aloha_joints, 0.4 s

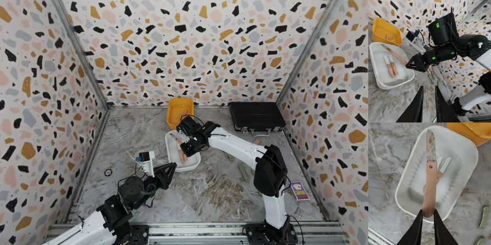R joints 47 117 104 -57 1 11, 328 35 127, 25 23 -94, 59 -81 -4, 21. L joints -51 30 20 3 -10 -48, 194 104 237, 74 -66 -11, -40 -56 73, 22. Camera -126 67 871, 65 -1 -76, -1 -100 1
[-0.896, 0.528, 0.342, 0.057, -0.171, -0.845, 0.23, 0.812, 2.047, 1.807, -0.996, 0.019, 0.183, 0.22]

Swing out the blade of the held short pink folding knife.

[-0.896, 0.530, 0.341, 0.067, -0.165, -0.846, 0.23, 0.839, 2.188, 2.031, -1.203, 0.167, 0.602, 0.00]
